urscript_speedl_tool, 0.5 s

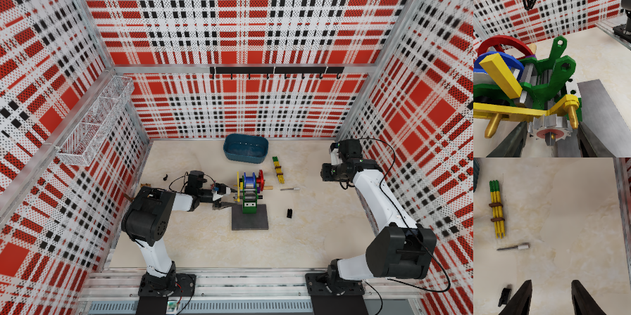R 375 699 492, 1 85 52, 100 2 -5, 39. L -11 789 432, 97 23 8, 2 24 -97, 51. Camera 895, 0 77 64, 100 0 0

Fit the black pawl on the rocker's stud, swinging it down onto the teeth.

speedl(in_tool([0.000, 0.000, 0.000, 0.00, 0.00, 0.00]), a=5) # right
rq_move(146) # right
speedl(in_tool([-0.011, -0.007, -0.068, 0.01, -0.08, -0.05]), a=5) # left
rq_move(117) # left
